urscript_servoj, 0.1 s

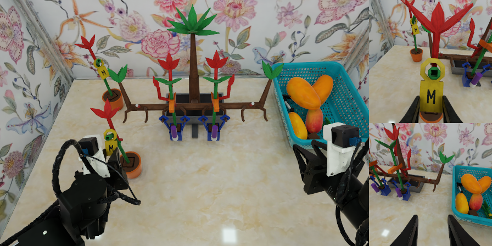R joints 15 32 32 -15 0 -1, 266 -235 251, 93 25 -27, 26 -97 1, 35. L joints -41 43 24 -2 -44 -17, 272 221 209, 97 8 -25, 9 -100 3, 29. Camera -2 -1 710, 59 7 -80, 4 -100 -5
servoj([0.2601, 0.5664, 0.5563, -0.2653, 0.0012, -0.0097]) # right
rq_move(160) # right
servoj([-0.7150, 0.7519, 0.4256, -0.0359, -0.7666, -0.2895]) # left
rq_move(174) # left

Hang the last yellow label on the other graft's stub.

servoj([-0.7156, 0.7478, 0.4168, -0.0207, -0.7606, -0.2809]) # left
rq_move(122) # left
